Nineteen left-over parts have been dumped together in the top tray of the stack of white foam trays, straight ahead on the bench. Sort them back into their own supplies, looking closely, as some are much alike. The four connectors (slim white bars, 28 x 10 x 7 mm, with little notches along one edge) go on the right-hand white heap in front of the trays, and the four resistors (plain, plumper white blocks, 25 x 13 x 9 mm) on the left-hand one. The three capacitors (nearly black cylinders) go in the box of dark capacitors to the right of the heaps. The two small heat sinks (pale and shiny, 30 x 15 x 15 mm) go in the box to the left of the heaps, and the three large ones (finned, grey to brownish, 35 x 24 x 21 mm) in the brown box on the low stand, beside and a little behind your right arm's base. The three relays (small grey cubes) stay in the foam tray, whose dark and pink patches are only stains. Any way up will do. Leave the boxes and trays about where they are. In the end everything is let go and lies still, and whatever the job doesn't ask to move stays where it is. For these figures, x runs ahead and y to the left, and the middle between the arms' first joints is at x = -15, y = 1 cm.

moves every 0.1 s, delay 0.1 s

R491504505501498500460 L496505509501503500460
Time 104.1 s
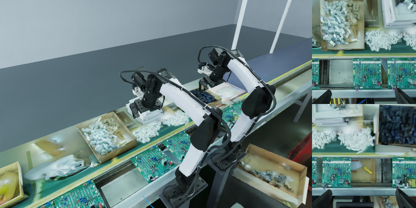C534 R571630474475589537582499557092 L485629416473589538582500557092

R481509510501496501460 L493509517502507501460
R460520521502494502464 L485520536506515502465
R444530527502493503482 L482528551509524502483
R436537530502496503492 L482534560511531501492
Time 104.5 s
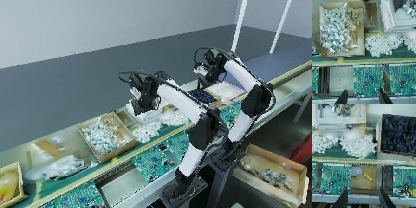C534 R560633481469586541578498563036 L478634425473585545587501550037

R436538530503498504500 L485536563512536501500
R436537530503501504500 L486534564514538501500
R437537530503503505500 L487532564515538502500
R437538530503504505500 L487530562515536501500
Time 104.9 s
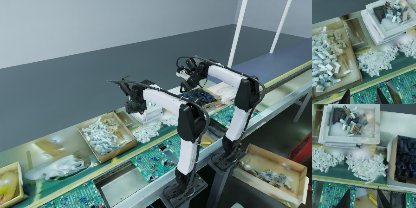C534 R536644493461580545574498567036 L470647447489578562598499518036

R438539530503505505500 L487527559515533502500
R438539531502505504500 L486515554515526503500
R437537532502505504500 L488505548513520503500
R442524531503504504500 L492496536511513503500
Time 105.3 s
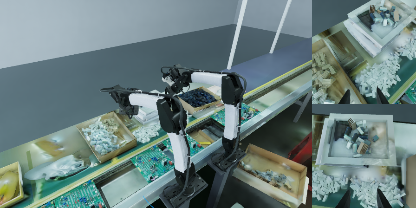C534 R514660504459578548576499565036 L464660462507573569600496494036

R449513528504502505500 L494493528509509503500
R463501520504502504500 L500491519506507502500
R473497515503501504500 L502489515505505502500
R483493508502501503500 L503489511505505502500
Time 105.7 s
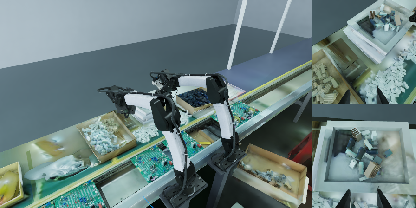C534 R502667511458576549576500565036 L461661467509570571599498489036

R489493505502501503500 L503490509505504501500
R491493502 L503490509505504501500
R492494502 L503491509504504501500
R492494502 L502492508504503501500
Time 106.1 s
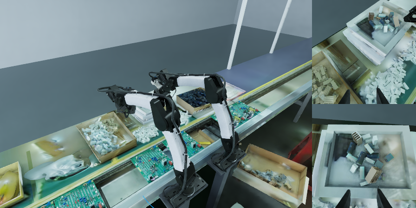C534 R501666511458576550576500565036 L462660468510569572599499488036

R492494502 L502495505502502501500
R493495501 L501499502
R496497501
R498499501
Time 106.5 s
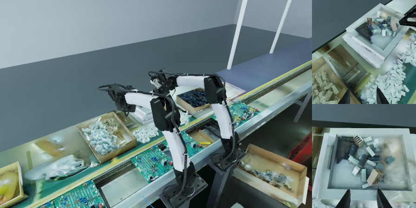C534 R500665511457575551577500564036 L462658469511567573599500486036

hold
hold
hold
hold
R497500507500500500484
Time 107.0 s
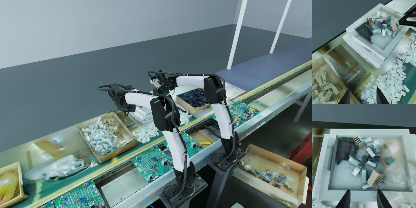C534 R499665512457574551577500564036 L462658469511567573599500486036

R494500515501500500484
R488501532505495502492
R485504546508490504500
R484506551510486504500
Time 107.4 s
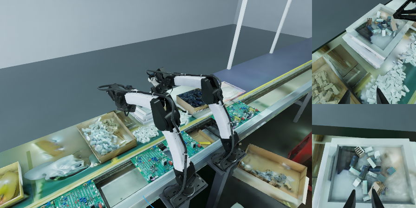C534 R493664520452569555575500566021 L462658469511567573599500486036

R488509550510485503500
R490509536507488501500
R491508523504491500500
R494506513502493500500
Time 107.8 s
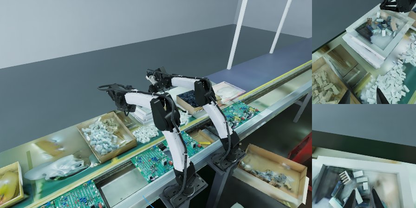C534 R489667535446562556570496572021 L462658469511567573599500486036

R498507507500495499500
R501507503499496499500
R504506502499497499500
R505505501
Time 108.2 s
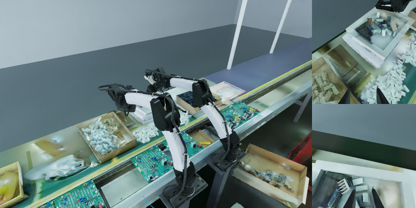C534 R487668537444561556568495573021 L462658469511567573599500486036

R505505501
R505505501
R506505501
R505505501
R505505501
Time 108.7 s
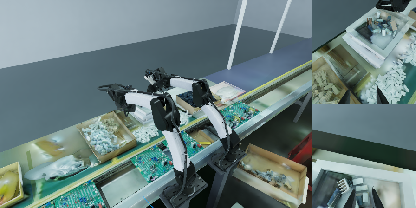C534 R487668537443561555567495574021 L462658469511567573599500486036

R503505499
R501505498
R501505498
R500503499
